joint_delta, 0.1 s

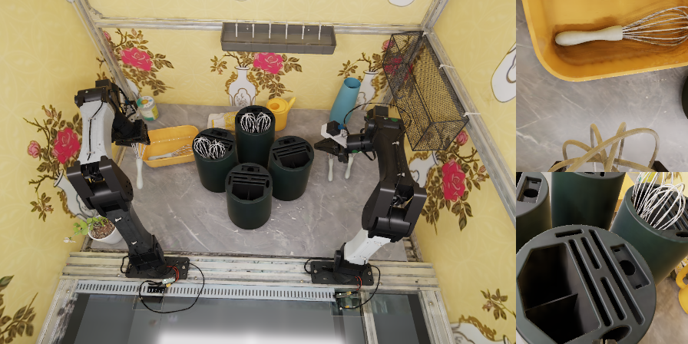R joints -10 94 86 -73 -63 -94, 335 -211 255, 22 86 -46, 97 -13 21, 1. L joints 16 106 110 -85 9 10, 365 386 211, 19 -10 -98, 10 -99 12, 46. Camera -199 -27 941, 53 1 -85, 3 -100 1

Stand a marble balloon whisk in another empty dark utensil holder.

R506496486521501510501 L468436481500517477455
